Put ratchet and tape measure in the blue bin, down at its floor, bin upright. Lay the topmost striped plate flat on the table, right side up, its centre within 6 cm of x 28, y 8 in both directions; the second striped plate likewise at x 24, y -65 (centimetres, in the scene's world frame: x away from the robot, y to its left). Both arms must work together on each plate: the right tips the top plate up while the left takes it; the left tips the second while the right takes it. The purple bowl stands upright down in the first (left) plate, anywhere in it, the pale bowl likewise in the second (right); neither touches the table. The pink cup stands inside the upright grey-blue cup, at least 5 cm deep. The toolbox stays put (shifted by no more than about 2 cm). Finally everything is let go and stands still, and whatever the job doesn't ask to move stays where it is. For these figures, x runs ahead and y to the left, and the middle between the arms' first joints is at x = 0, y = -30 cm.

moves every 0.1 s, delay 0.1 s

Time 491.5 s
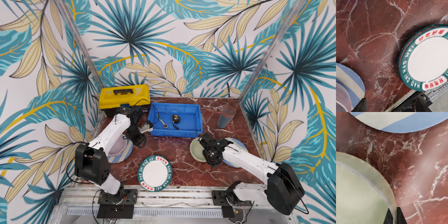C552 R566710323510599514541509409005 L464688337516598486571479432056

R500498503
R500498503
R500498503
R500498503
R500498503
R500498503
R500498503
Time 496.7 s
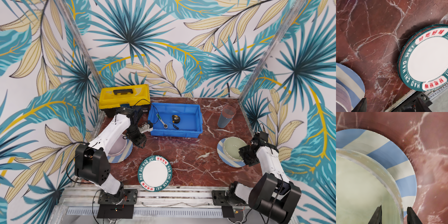C552 R616707325510598516534512407032 L464688337516598486571479432056

R500501494497500500500
R500501494497500500500
R499501495497500500500
R500501495
R500501497
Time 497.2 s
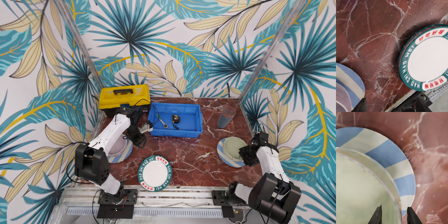C552 R616707324509598515534511407032 L464688337516598486571479432056

hold
hold
hold
hold
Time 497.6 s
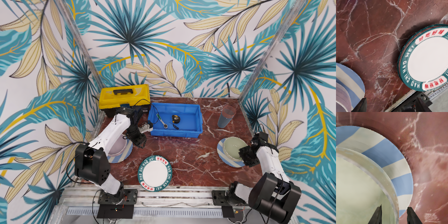C552 R616708324510599513534509407032 L464688337516598486571479432056

hold
R499490499500500500507
R498481498500500500507
R497467497501500500513
R496458495501500500510
